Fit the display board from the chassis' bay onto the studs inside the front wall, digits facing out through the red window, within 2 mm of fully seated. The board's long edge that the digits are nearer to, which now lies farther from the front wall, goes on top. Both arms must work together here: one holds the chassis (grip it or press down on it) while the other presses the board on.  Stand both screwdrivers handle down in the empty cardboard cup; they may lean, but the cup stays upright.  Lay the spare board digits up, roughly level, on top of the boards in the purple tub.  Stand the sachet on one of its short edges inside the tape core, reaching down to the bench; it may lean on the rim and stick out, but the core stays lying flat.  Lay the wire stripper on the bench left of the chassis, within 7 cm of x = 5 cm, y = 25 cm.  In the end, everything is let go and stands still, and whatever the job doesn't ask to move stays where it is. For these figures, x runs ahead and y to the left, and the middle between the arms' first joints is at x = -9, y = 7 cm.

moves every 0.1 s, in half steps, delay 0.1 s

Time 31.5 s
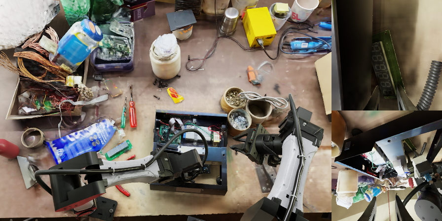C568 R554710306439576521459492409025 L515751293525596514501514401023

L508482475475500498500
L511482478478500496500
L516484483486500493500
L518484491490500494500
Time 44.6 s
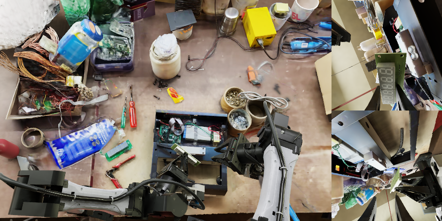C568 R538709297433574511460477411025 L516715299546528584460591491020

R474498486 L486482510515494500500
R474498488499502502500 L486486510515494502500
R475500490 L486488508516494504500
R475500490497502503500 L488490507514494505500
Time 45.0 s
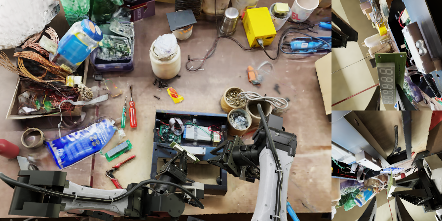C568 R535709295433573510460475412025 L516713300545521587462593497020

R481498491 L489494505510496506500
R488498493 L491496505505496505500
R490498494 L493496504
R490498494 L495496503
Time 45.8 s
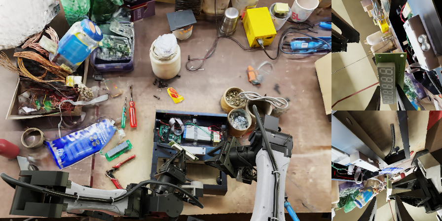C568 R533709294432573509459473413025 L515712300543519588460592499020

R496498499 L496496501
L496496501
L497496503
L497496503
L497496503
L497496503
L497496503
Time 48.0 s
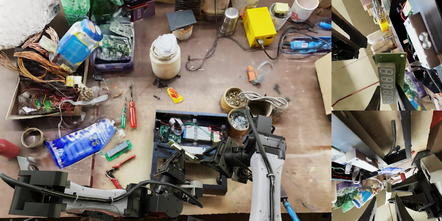C568 R529711295433573511459476412025 L514712300542519589460592499020

R487514499493506498500
R494510500493504498500
R496512499496504499500
R494514502
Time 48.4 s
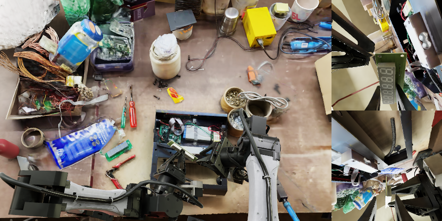C568 R528712295433573511458475413025 L514712300542519589460592500020

R492516500
R491514498
R496508499
R499504498
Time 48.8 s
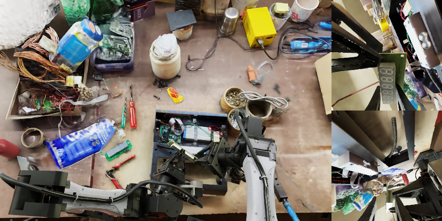C568 R526714295433574511458474413025 L514712301542519589460592500020

hold
hold
R502502499499500498475
R502502499499500498475
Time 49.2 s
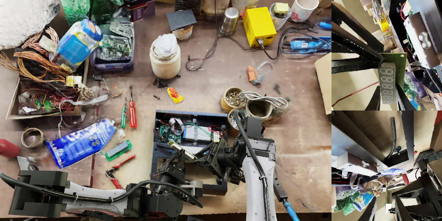C568 R526714295433574511457474414005 L514712301542519589460592500020

R502502499499500498493
hold
hold
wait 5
L502500499500500500517
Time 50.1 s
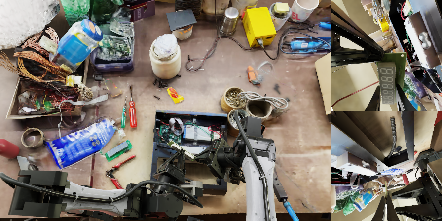C568 R526714295433574511457474413002 L514712301542519589460592499020

L502500499500500500516
L500500500500500500509
hold
hold
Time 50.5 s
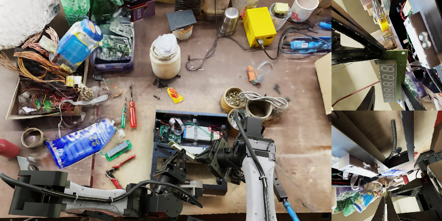C568 R526715295434575510457474414002 L514712301542519589460592499035

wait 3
L493496481
L484492463
L484490455492504492500
L487484460481504482500
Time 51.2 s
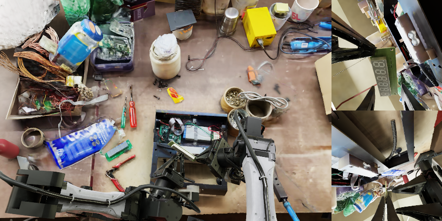C568 R526715295434575510457474414002 L510715295543523587452588501035

L498484469466506474500
L511484470456508466500
L520488468447510464500
L524496465442512468500
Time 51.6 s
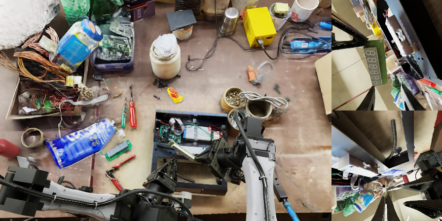C568 R526715295434574510457474414002 L506715293546533583456589489035

L523498463438512471500
L525498462437510473500
L524498465438508475506
L522498465438506477506
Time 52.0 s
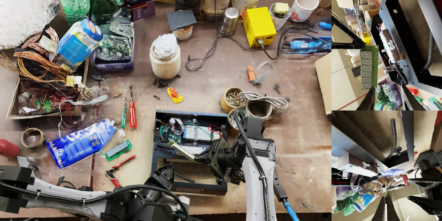C568 R526714295434574511457474414002 L506717288552550569462586466038

L520498466439504481505
L521498463437504482500
L521496463437502482500
L519496462438500484500
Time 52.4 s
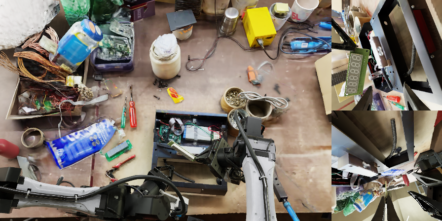C568 R526714295434574511457474414002 L505720285554565554466575443042

L521492461438500484500
L521492461438500484500
L519490462438498485505
L518490460439498487505
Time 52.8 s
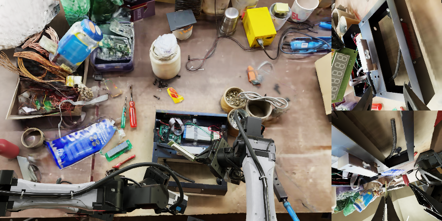C568 R526714295434574511457474414002 L504723282554576536471557423044

R507516496497488490499 L520486459439498487500
R514532490497474482499 L518486460439496487500
R522544488497462474499 L518486460439496487500
R528548490500456469499 L518486460439496487500
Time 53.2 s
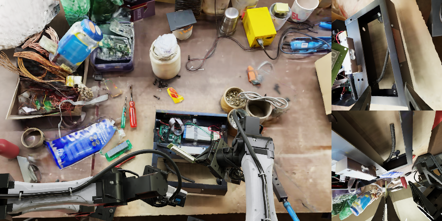C568 R526718293436577502463472411002 L504725278554582517477535409047

R531544494504452470499 L516486460439496489500
R534542495504450470499 L516486460440496491500
R536540495503448472499 L514488461440496491500
R536540497501446473499 L514490461438496494500
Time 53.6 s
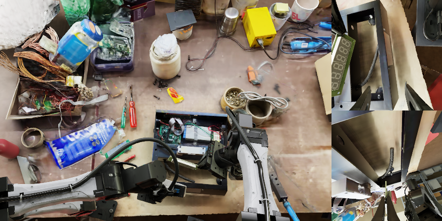C568 R530726290447584485484473405002 L504726275557582496485506401047

R534542495502452477499 L512490461438496494500
R529546492503460481499 L510494460439496496500
R524550489502472485499 L506494461439496496500
R518560481501482489499 L504498462439494498500
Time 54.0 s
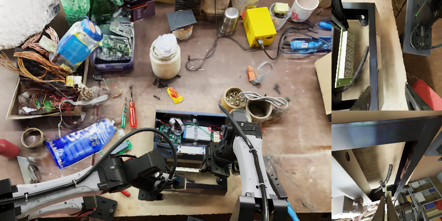C568 R532731289455587479498475403002 L504726272558579480490483402047

R512564474495490491499 L502504462440496500500
R509558473494492493499 L501504465446496500500
R509548479496494493499 L502500470452498498500
R508532483496494493499 L510502477464500497500
